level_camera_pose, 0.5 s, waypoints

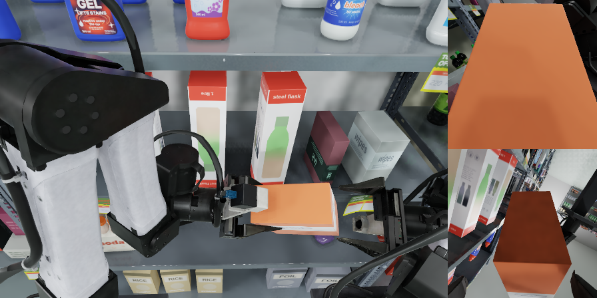R 234 442 305, -98 7 18, -13 42 -90, 91. L 93 411 288, 99 14 1, -5 44 -90, 54. Camera 200, 1 68 73, 100 -2 0
R559611326402507518487542410091 L523603322599514501495544410054

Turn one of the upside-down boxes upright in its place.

R561618324411544505529565429092 L494607326592529527524515404040
